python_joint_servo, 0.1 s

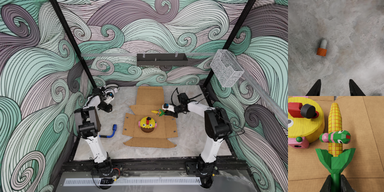R joints 12 109 69 -29 -41 -67, 376 -112 75, 14 70 -70, 99 -10 10, 14. L joints 13 114 85 -48 13 38, 426 361 69, 28 -17 -95, -46 -89 2, 42. Camera -128 62 890, 65 0 -76, -1 -100 -1
right.servo_j([0.208, 1.905, 1.212, -0.508, -0.716, -1.167])
right.gripper.move(0.014)
left.servo_j([0.232, 1.983, 1.490, -0.836, 0.230, 0.668])
left.gripper.move(0.042)

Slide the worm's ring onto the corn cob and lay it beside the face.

right.servo_j([0.194, 1.919, 1.213, -0.582, -0.783, -1.182])
right.gripper.move(0.000)
left.servo_j([0.230, 2.007, 1.516, -0.817, 0.244, 0.671])
